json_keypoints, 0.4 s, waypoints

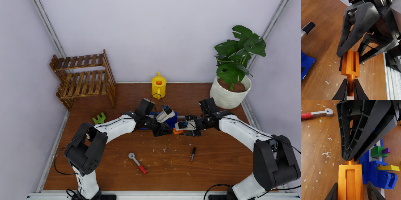R 306 -98 125, 12 73 -67, 93 15 33, 44. L 296 -45 130, -6 -85 -52, -87 -20 45, 12. Camera -108 43 882, 63 1 -78, 0 -100 -1
{"right": {"points": [292.3, -186.2, 205.6, 276.4, -102.9, 114.9, 336.0, -93.1, 135.9]}, "left": {"points": [303.3, 57.2, 192.0, 281.8, -48.4, 137.0, 309.4, -42.0, 122.9]}}

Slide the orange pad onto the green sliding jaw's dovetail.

{"right": {"points": [291.3, -229.1, 232.3, 280.4, -139.3, 147.3, 342.3, -139.0, 163.8]}, "left": {"points": [285.3, 59.0, 194.2, 291.0, -38.7, 124.1, 308.5, -31.3, 118.0]}}
